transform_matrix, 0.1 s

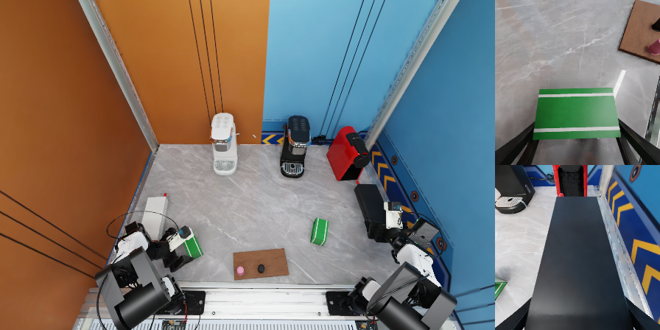R 255 -437 87, 79 -1 -62, -2 -100 -1, 81. L 174 295 36, 33 -58 -74, -87 -49 0, 95. Camera -123 59 877, 64 1 -76, 1 -100 0
right matrix: 0.618 -0.024 0.786 0.255 -0.021 -1.000 -0.014 -0.437 0.786 -0.008 -0.618 0.087; gripper: 0.081
left matrix: 0.361 -0.873 0.329 0.174 -0.651 -0.489 -0.581 0.295 0.668 -0.004 -0.744 0.036; gripper: 0.095

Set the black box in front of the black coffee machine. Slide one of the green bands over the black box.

right matrix: 0.619 -0.024 0.785 0.255 -0.022 -1.000 -0.013 -0.437 0.785 -0.009 -0.620 0.087; gripper: 0.039
left matrix: 0.373 -0.864 0.337 0.177 -0.640 -0.503 -0.581 0.292 0.672 0.001 -0.740 0.037
